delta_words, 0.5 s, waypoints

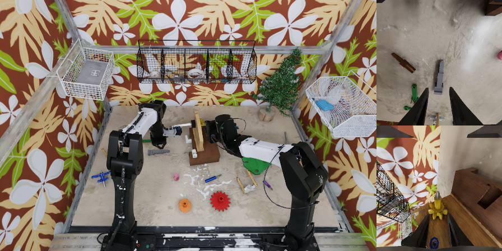R 91 720 604, -38 46 80, 8 88 -47, 34. L -134 800 551, 6 100 3, 18 2 -98, 35. Camera 874, 0 77 64, 100 0 0

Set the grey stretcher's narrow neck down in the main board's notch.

R open 1 L left 3 down 15 near 3 tipnear 2 cw 5 tipleft 3 close 1
